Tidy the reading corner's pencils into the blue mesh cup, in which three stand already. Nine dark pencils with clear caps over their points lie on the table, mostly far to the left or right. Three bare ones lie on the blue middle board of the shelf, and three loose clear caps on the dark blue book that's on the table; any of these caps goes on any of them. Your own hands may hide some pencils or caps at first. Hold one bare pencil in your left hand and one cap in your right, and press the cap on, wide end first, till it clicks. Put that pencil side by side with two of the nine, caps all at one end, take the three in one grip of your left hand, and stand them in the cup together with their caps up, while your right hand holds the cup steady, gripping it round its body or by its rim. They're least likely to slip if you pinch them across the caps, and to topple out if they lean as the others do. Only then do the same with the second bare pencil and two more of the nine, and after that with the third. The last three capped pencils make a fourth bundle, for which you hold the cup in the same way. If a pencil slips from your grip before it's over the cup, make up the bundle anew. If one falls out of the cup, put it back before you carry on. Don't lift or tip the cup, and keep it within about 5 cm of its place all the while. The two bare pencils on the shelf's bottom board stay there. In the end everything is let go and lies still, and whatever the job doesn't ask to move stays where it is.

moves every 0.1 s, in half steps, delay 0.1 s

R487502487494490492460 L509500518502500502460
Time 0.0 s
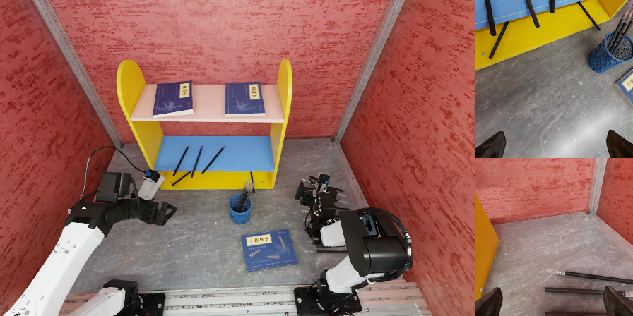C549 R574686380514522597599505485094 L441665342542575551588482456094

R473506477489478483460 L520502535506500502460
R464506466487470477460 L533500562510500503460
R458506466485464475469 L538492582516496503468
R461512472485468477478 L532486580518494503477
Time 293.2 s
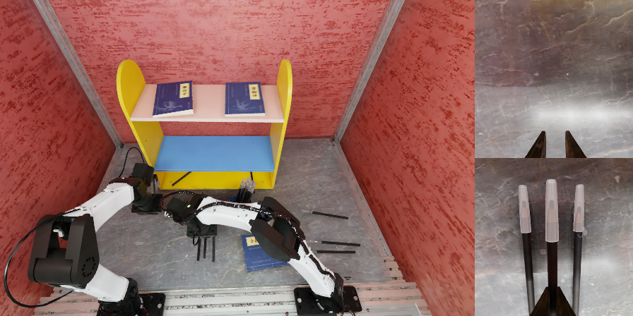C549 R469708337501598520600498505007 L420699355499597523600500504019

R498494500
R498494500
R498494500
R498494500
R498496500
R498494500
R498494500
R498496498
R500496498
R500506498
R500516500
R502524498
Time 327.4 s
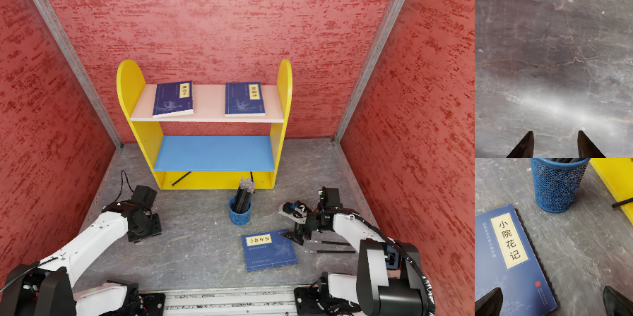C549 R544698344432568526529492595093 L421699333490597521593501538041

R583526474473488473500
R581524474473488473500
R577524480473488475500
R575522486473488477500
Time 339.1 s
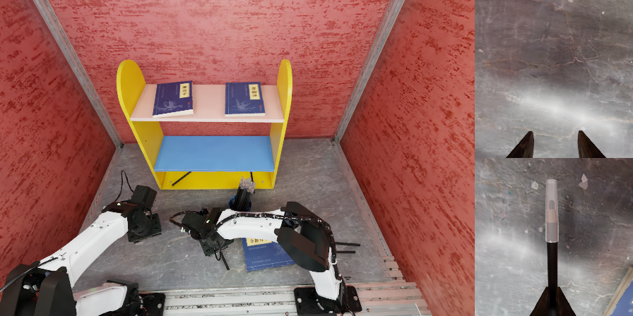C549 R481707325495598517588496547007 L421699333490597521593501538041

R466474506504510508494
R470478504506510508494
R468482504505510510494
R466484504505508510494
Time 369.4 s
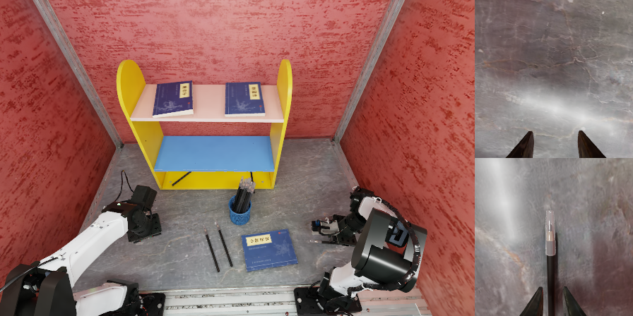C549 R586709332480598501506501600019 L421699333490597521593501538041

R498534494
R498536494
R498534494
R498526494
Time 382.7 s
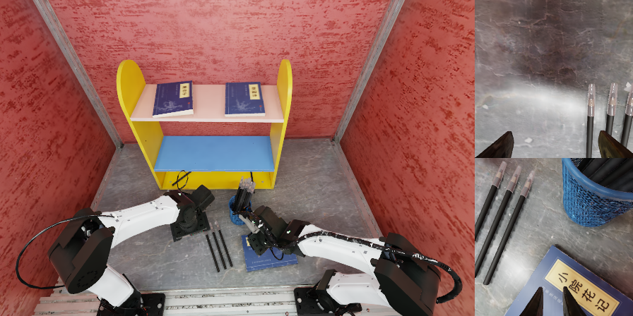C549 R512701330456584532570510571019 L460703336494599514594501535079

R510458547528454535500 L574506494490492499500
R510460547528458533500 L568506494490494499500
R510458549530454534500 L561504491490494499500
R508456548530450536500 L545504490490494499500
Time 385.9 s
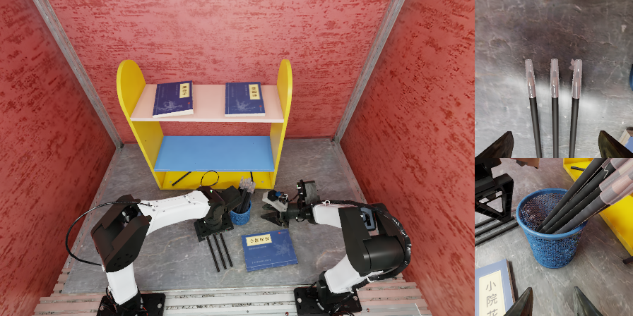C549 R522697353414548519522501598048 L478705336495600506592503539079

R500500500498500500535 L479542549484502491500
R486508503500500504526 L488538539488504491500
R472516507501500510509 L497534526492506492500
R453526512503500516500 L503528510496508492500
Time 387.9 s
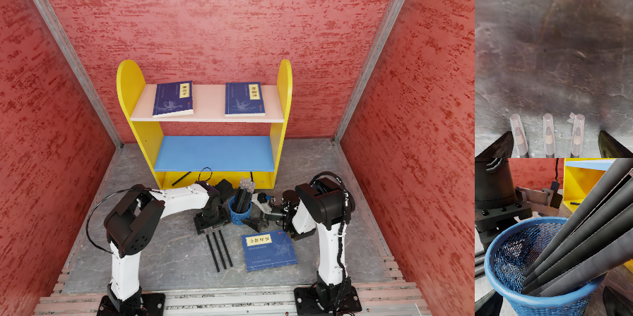C549 R505702358404519521521501598093 L476715344500600500592500539079

R498506496 L492510494
R500506496 L492510494
R502506498 L492510494
R502504502 L492510492
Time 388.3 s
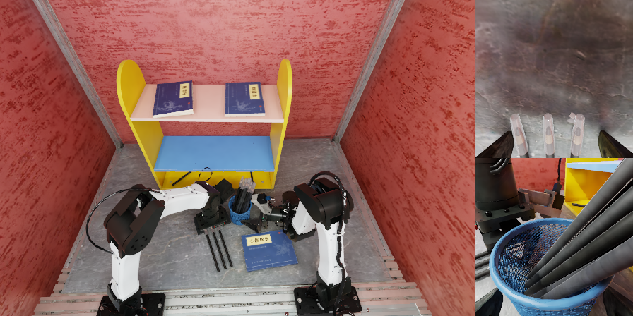C549 R504702357404518520521501598093 L476715344500600500592500539079

R502504504 L492510494
R502504504 L490510493
L492508494
L492510494
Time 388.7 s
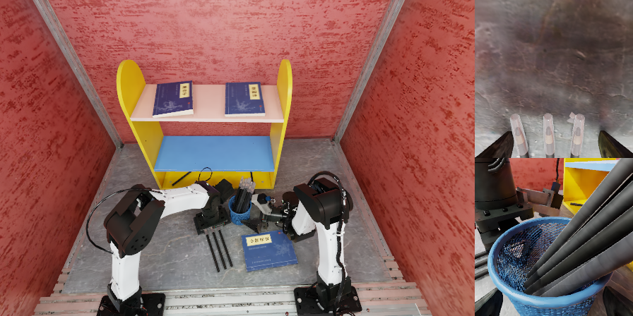C549 R505702357404518521522501598093 L476715344500600500592500539079

L492508494
L492510494
L492510494
R500500500500500500495 L492506494498500502495
R500500500500500500495 L492502494498500502495
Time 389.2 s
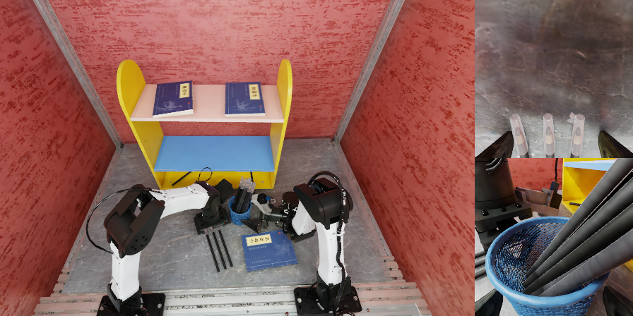C549 R505702358404518522523501597092 L476715344500600500592500538078

R500500500500500500491 L492502494498500502491
R500500500500500500491 L492502494498500502491
R500500500500500500491 L492502494498500502491
R500500500500500500491 L494502494498500502491
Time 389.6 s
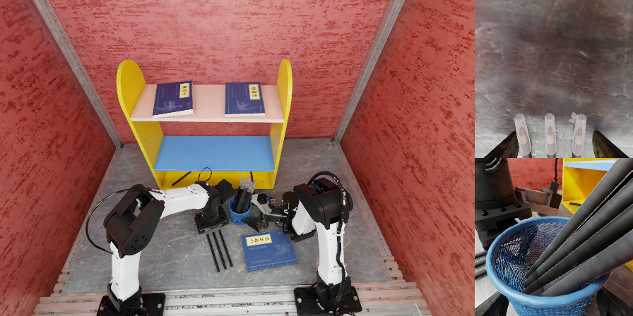C549 R505702358404518522523501597081 L476715344500600500592500538067

R500500500500500500491 L494502494498500502491
R500500500500500500495 L494502496498500502491
R500500500500500500495 L494502496498500502491
R500500500500500500495 L494502496498500502491
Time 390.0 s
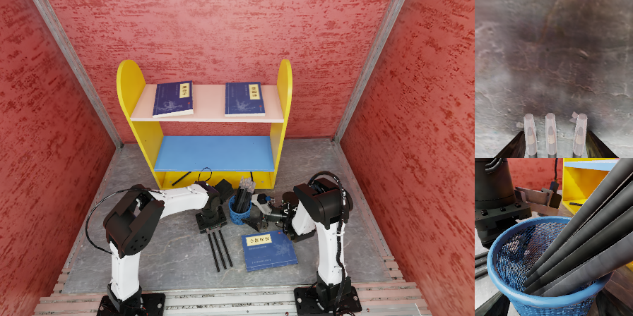C549 R505702358404518522522501597079 L475715344500600499592500538054

R500500500500500500506 L496502496498500502491
L496502496498500502491
L496502496498500502491
L496502496498500502491
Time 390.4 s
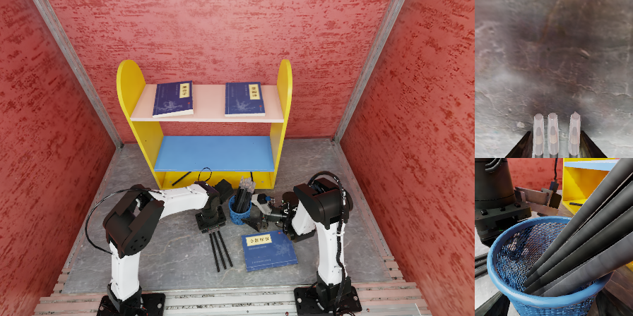C549 R505702358404518522522501597079 L475715344500600499593500538041

L496502498498500502491
L496502498498500502491
L496502498498500502491
L498502498498500502491
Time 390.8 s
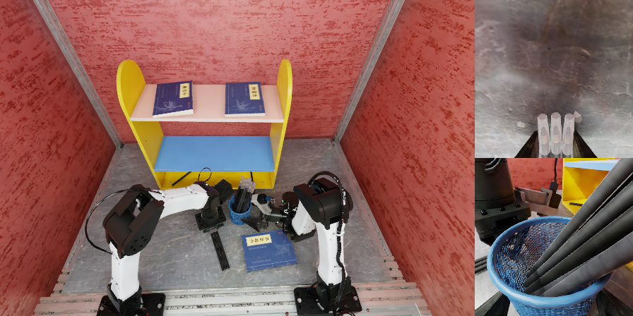C549 R505702358404518522522501597079 L475715344500600499593500538030

L496502498498500502491
L496502498498500502495
L496502498498500502495
L498502498498500502495
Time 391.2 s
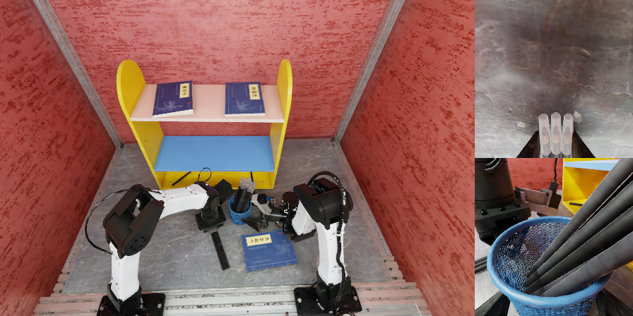C549 R505702358404518522522501597079 L475715344500600499593500538029

L498502498498500502506
hold
L498482498496500502500
L498462498494500500500
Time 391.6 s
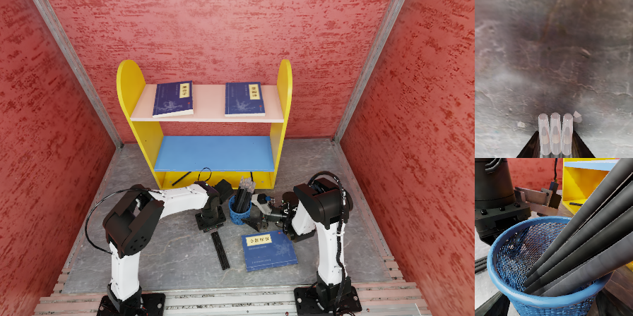C549 R505702358404518522522501597079 L475715344500600499593501538029

L498432498
L508402502504500496500
L522386495522508491500
L531380480535514488500
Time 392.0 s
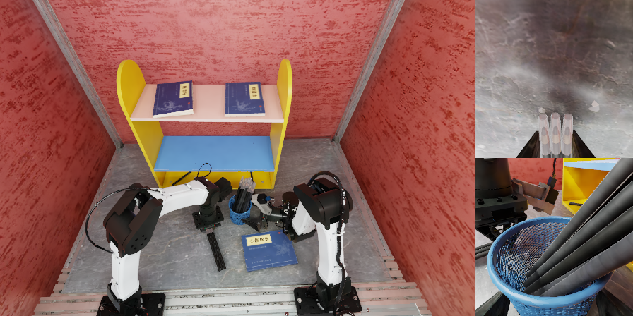C549 R505702358404518522522501597079 L472710341494600492592508538029

L539378474545522486500
L541388476547524488500
L544398502551524489500
L545400524553524489500
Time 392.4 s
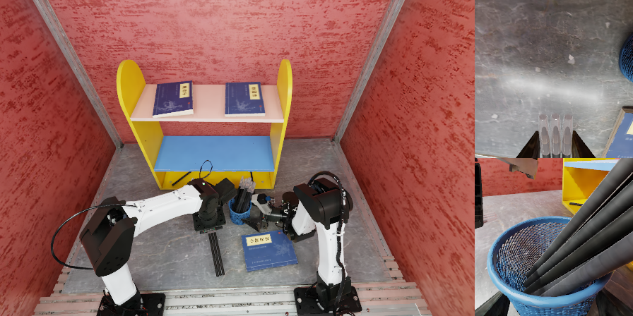C549 R505702358404518522522501597079 L476697336498600505596501527029

L550390541557526487500
L559376553559528483500
L571358564563530479500
L561378555553522477500
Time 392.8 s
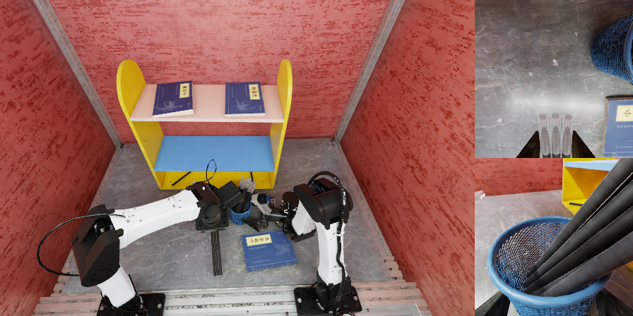C549 R505702358404518522522501597079 L479689336497598521599500514029

L557376553553524479500
L561370553555526479500
L573350558561532475500
L566364549553524473500
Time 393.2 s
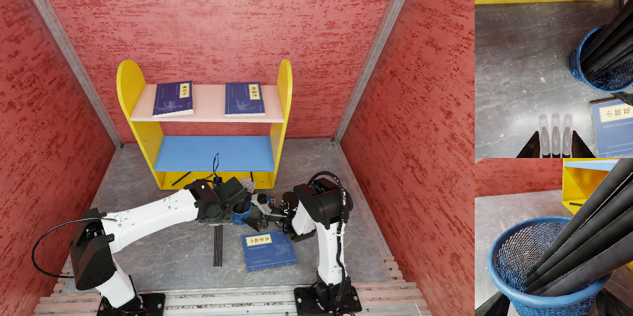C549 R505702358404518522522501597079 L485679341502593538600498498029

L563360551553524473500
L565356555557526473500
L560368549551520473500
L567358556556524469500
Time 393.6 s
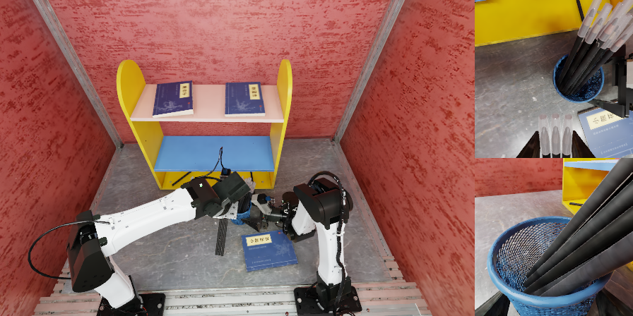C549 R505702358404518522522501597079 L490670346510586550599498484029

L556372545546516470500
L565352557552520467500
L556362547546514466500
L563358561552520467500
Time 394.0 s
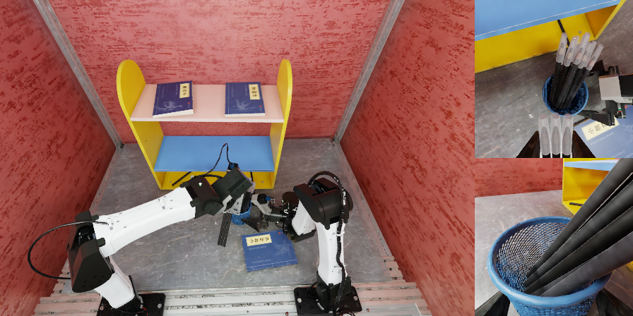C549 R505702358404518522522501597079 L495665350517580557596499473029

L568356572558526467500
L561364563552520469500
L561376563552520467500
L561390557550522467500
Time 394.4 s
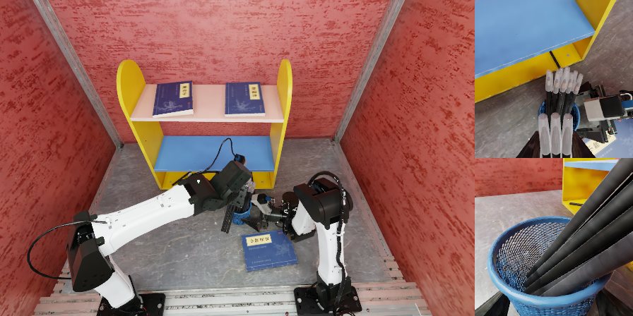C549 R505702358404518522522501597079 L500659356525572565593501463029

L561400557550522467500
L552412547542518470500
L550416541540516470500
L546416534538514470500
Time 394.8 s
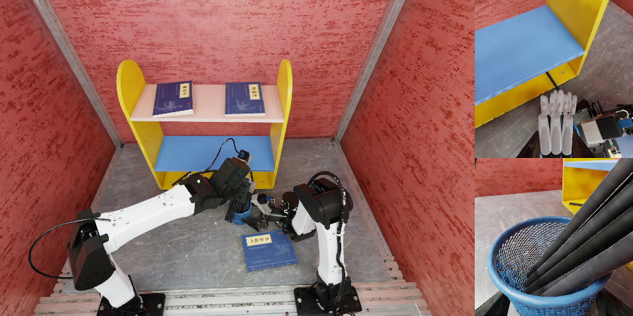C549 R505702358404518522522501597079 L504657362533564569589503455029

L542418532536512470500
L540418532534510470500
L541416530534510470500
L539416530534510470500
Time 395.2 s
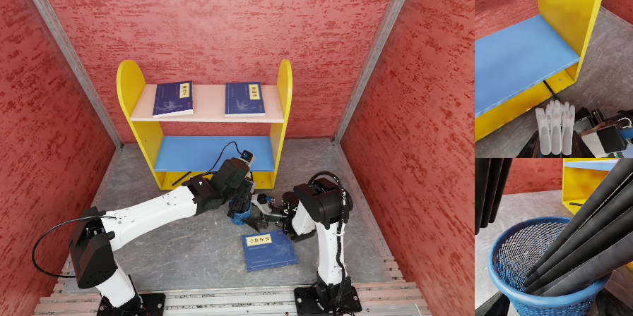C549 R505702358404518522522501597079 L507659365537560571587505450029

L535414526534510470500
L531410522530506469500
L529408518528504469500
L527404515526504469500
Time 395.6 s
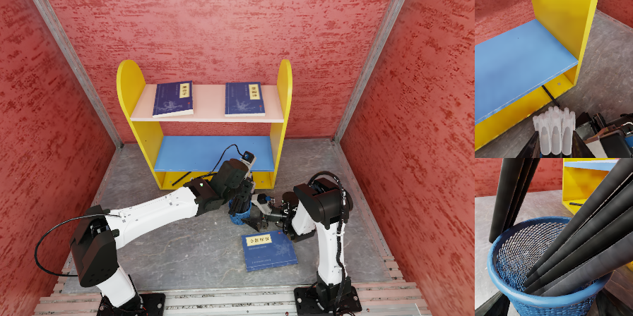C549 R505702358404518522523501597079 L508660367540558571585506447029

L527404517526502469500
L527404517526502469500
L525406517526502469500
L525408517526500469500
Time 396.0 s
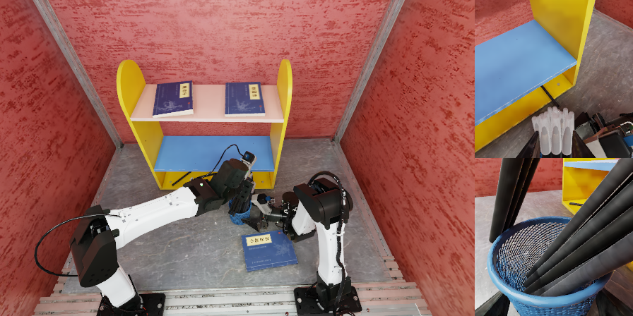C549 R505702358404518522523501597079 L508660366540558571584507447029

L523410517524500471500
L521418515521500473500
L515434511517500479500
L510456507511500487500
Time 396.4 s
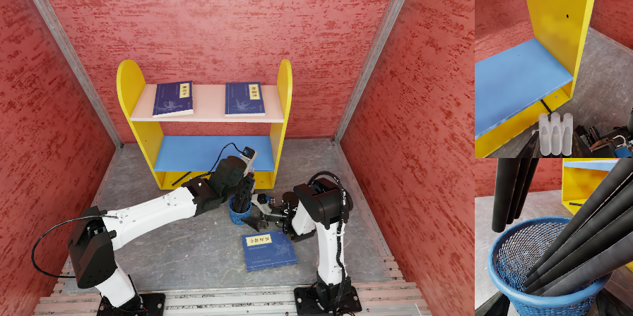C549 R505702358404518522523501597079 L510654368545550574584504446029

L506480502504500492500
L504494500
hold
hold
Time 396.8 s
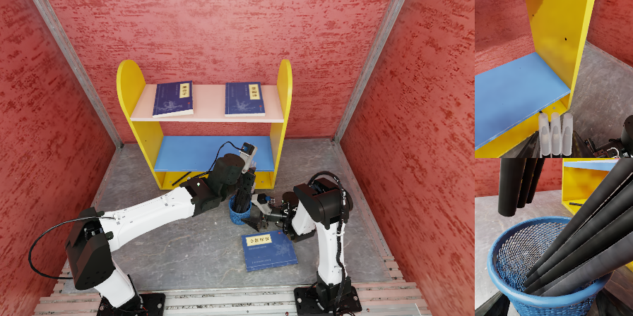C549 R505702358404518522523501597079 L511648369548543577584501447029

L500504498
L500506498
L500508498
L498506498
L498508500
L498508500
L500506498
L500506498
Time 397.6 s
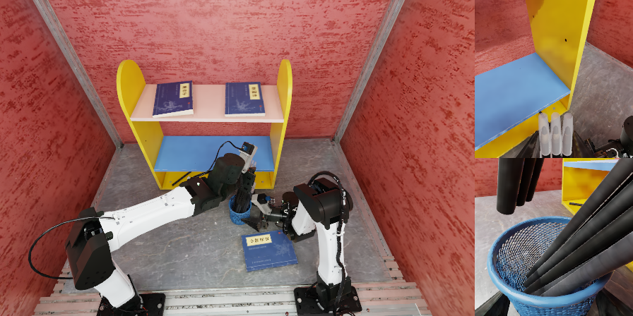C549 R505702358404518522523501597079 L511648369548543577585501447029

L500504500
hold
hold
hold
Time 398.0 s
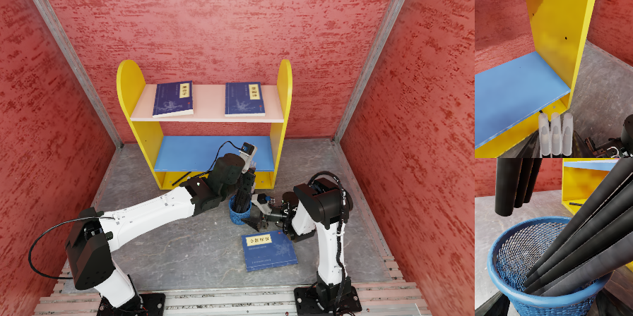C549 R505702358404518522523501597079 L511648369548543576585501447029

hold
L502520504504500498500
L504538506510500495500
L502560502510500495500
L498576498506500498500
L500552500
L500538500506500498500
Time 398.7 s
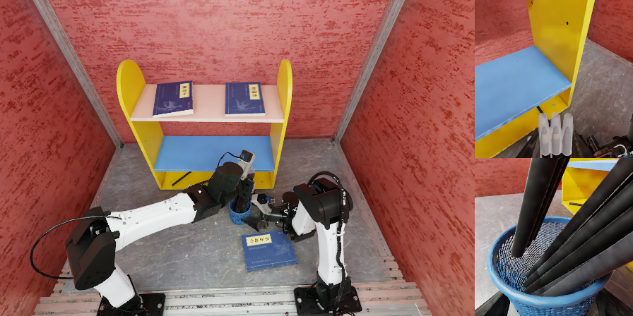C549 R505702358404518522523501597079 L511655369548542577585500447029

L500540498506498498500
L496552494
L494548496
L496542496
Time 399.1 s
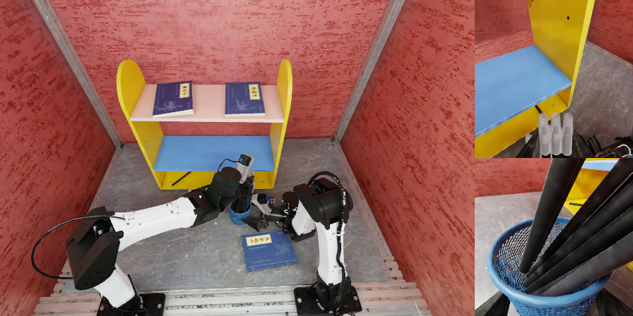C549 R505702358404518522523501597079 L511659368549539578585500447030

L496538496
L496544494
L494548492
L494548494
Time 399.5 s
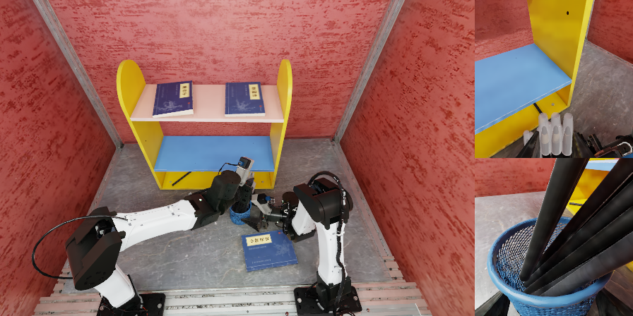C549 R505702358404518522523501597079 L511661368549538578585499447029

L494546494
L496538496
L496534498
L496534498
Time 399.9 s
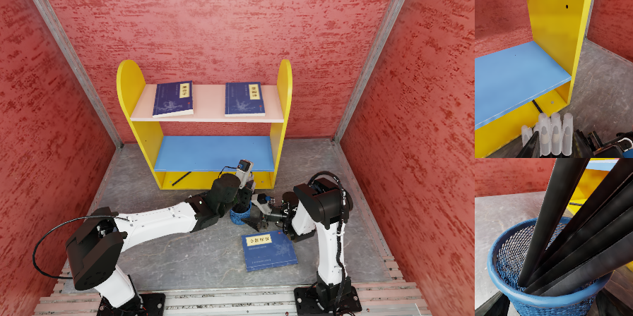C549 R505702358404518522523501597079 L510662367549537579585500447029

L494536498
L494536498498500506500
L496532500498500506500
L498520500
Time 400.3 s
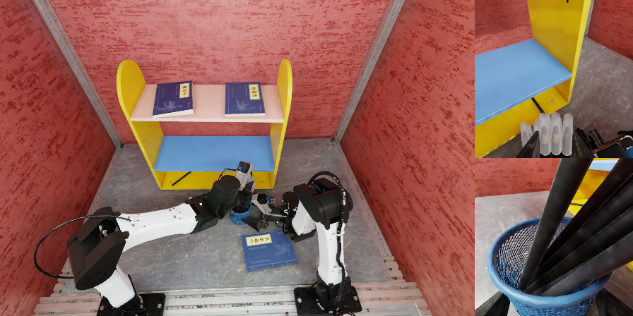C549 R505702358404518522523501597079 L510665367549538578585500447029

L498510502
L498508500
L498508500
L498508500
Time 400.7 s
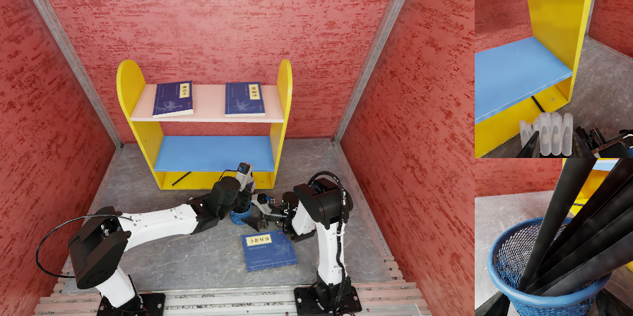C549 R505702358404518522523501597079 L510666367549538579585500447029

L498506500
hold
hold
hold
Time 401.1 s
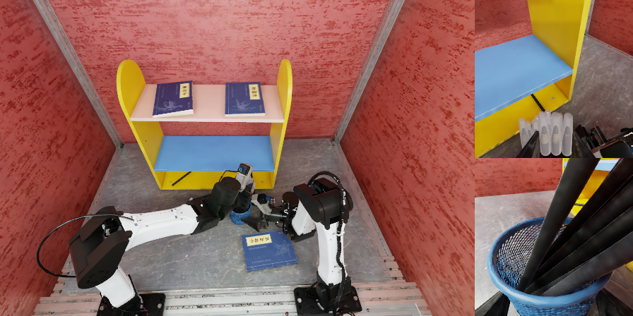C549 R505702358404518522523501597079 L510667366549539578585500447029

L500500500500500502514
L500500500500500500513
L500500500500500500508
hold
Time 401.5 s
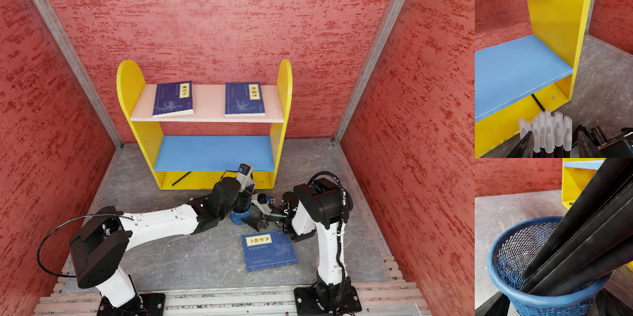C549 R505702358404518522523501597079 L510667367548539578585501447041

hold
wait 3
L491486484
L480472469
L461450440492500504500
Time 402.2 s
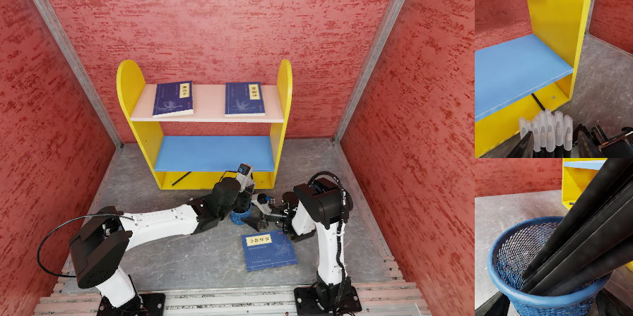C549 R505702358404518522523501597079 L509667366548540578585502447041

L448422419486500507500
L446420417482498509500
L450444429477496511500
L459468446477496513500
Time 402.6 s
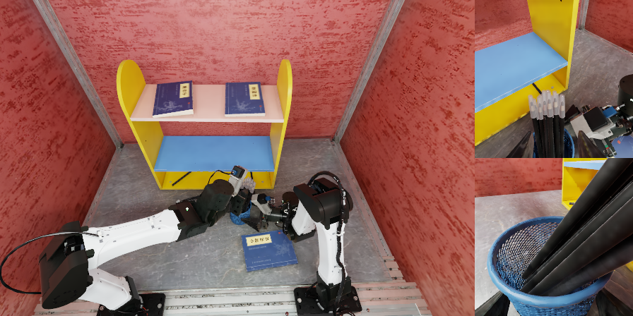C549 R505702358404518522523501597079 L504657355548544576584502446041

L462484456479496513500
L468486464484496509500
L473474471488496505500
L477466475492496502500
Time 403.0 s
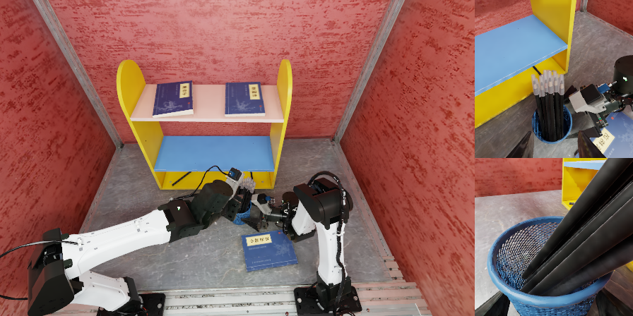C549 R505702358404518522523501597079 L499658349544555571584503446041

L481462477494496498500
L481462479496496498500
L483460481
L483460481496498498500
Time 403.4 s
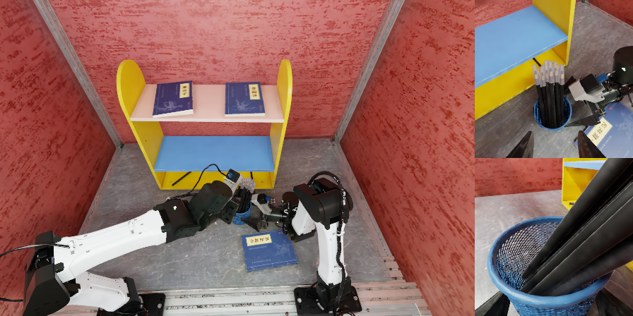C549 R505702358404518522523501597079 L497657346542559569584503446041

L485458483
L487460487
L491466489498498494500
L494468492500498494500
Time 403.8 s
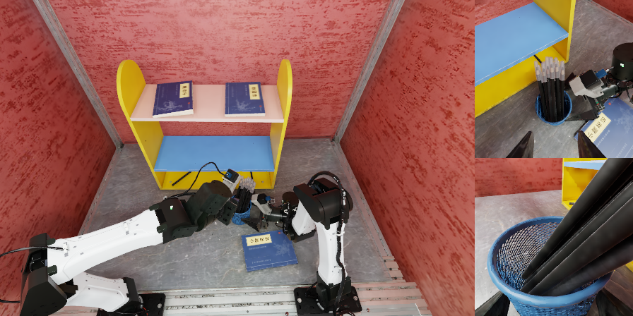C549 R505702358404518522523501597079 L496656344541561568584504446041

L496468494500498494500
L496466496502498492500
L496464498502498492500
L496468498502498492500
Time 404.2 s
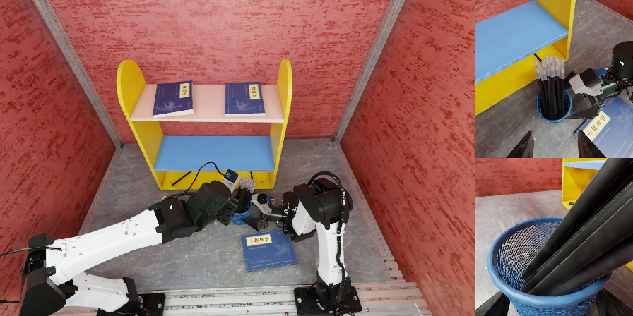C549 R505702358404518522523501597079 L496655343541561568584503446041

L498480498
L498494498
hold
L500504500
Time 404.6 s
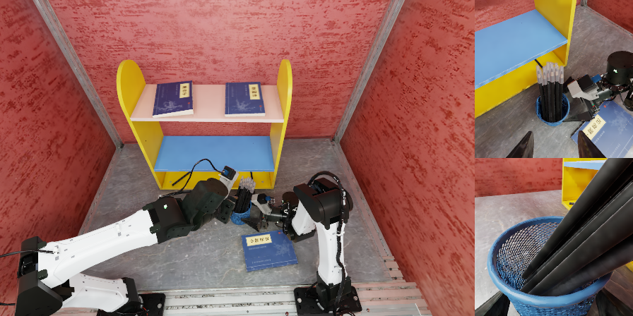C549 R505702358404518522523501597079 L495651343542559568585501447041

hold
hold
R500500500500500500515
R500500500500500500514
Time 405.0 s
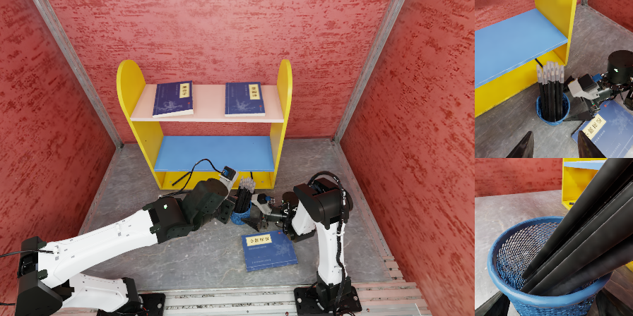C549 R505702358404518522523501597079 L495651343542559568585501447041

R500500502500500500509
R502500504
R502500504
R502500506
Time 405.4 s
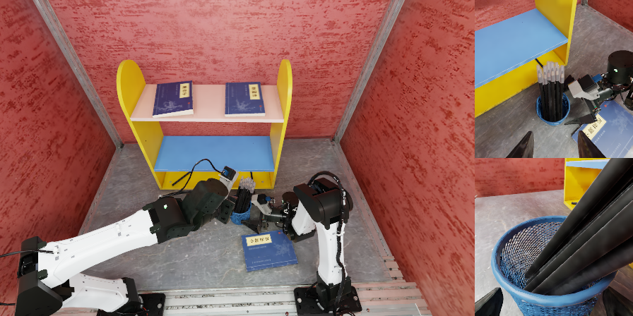C549 R505702357404518521521502598092 L495651343542559569585501447041

R520496501
R538492498
R563488487500504496500
R577478482502504492500
R561472483504502492500
R548468464503500488500
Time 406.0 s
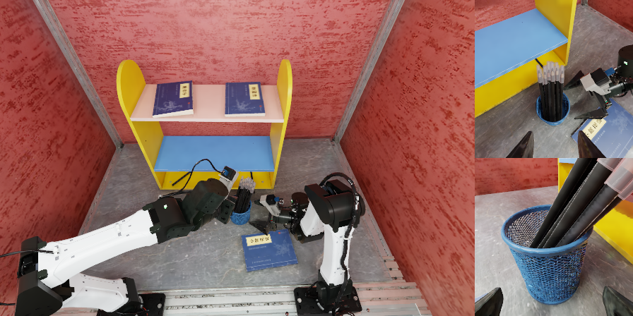C549 R513702356405521524525504597092 L495651343542559569585501447041

R543474442497500486500
R542476430493502484500
R540468422491506482500
R537470412487508477500
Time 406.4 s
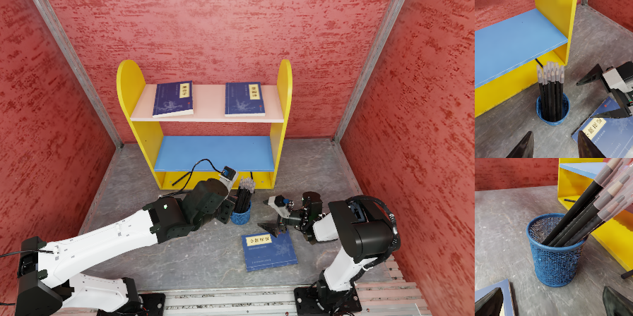C549 R521693350407525528528497596092 L495651343542559569585501447041

R540478432481510471500
R544496460474514465500
R542524500466514462500
R535530520468512464500
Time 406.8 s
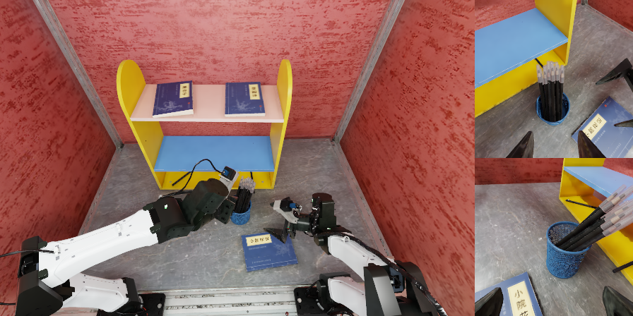C549 R526683342411534531530492595092 L495651343542560568585501447041

R531532524474508469500
R525526521479506473500
R519512515491504480500
R517508515495504484500
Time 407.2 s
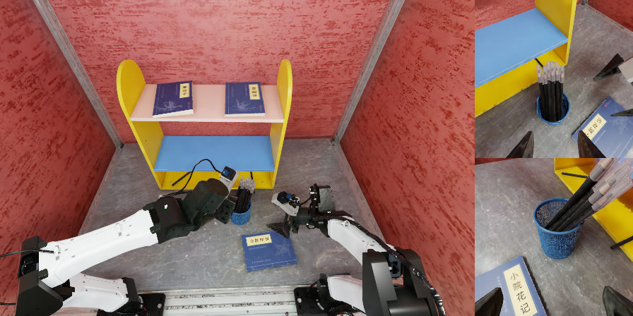C549 R529687346418549528533501594092 L495651343542560568585501447041

R515506515497504488500
R513504521497504488500
R513500525499504490500
R513498525499504490500
